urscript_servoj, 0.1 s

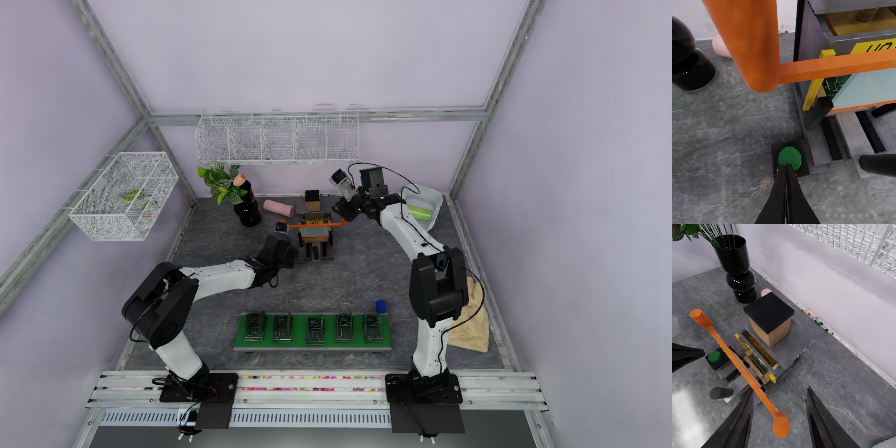R joints 17 110 96 -26 -25 -22, 489 -78 230, 54 62 -57, 77 -64 3, 41. L joints -34 100 54 3 -22 -18, 407 108 83, 77 -6 -64, -10 -99 -3, 0. Camera -128 -87 884, 63 2 -77, 1 -100 -2
servoj([0.2977, 1.9155, 1.6672, -0.4465, -0.4428, -0.3811]) # right
rq_move(140) # right
servoj([-0.6021, 1.7534, 0.9432, 0.0583, -0.3792, -0.3111]) # left
rq_move(255) # left

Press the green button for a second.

servoj([0.2973, 2.0388, 1.6028, -0.5388, -0.3391, -0.4425]) # right
rq_move(138) # right
servoj([-0.5781, 1.7859, 0.8597, 0.2994, -0.3029, -0.2251]) # left
